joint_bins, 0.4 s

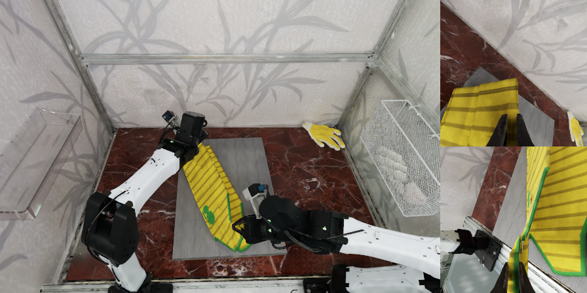R joints 71 63 53 -30 3 53, 133 6 228, 33 69 -65, 36 -73 -59, 11. L joints -26 97 83 -22 -22 -58, 467 148 264, 84 2 -53, 37 -73 57, 11. Camera -145 65 897, 65 -2 -76, -2 -100 0

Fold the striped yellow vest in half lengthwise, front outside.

118 125 113 123 136 104 0 112 166 153 126 108 127 0
